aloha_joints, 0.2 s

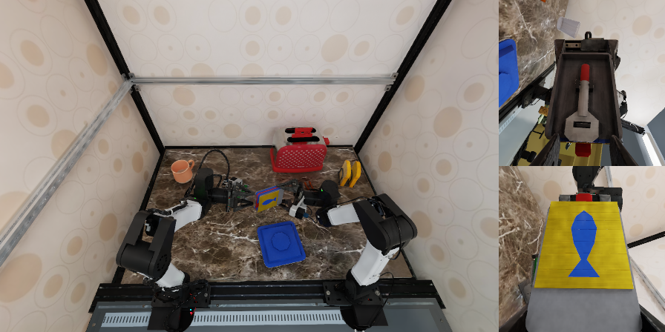R joints 18 103 35 72 -65 -66, 311 -52 188, 14 99 3, 35 -8 93, 76. L joints -15 91 43 27 77 -91, 279 55 212, -7 -99 -7, 35 -9 93, 46. Camera -121 66 879, 64 -1 -77, -1 -100 0
[-0.268, 1.586, 0.758, 0.465, 1.350, -1.585, 0.49, 0.310, 1.798, 0.611, 1.250, -1.139, -1.154, 0.81]

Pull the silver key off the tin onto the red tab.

[-0.276, 1.606, 0.743, 0.556, 1.353, -1.638, 0.49, 0.310, 1.798, 0.612, 1.254, -1.140, -1.155, 0.70]
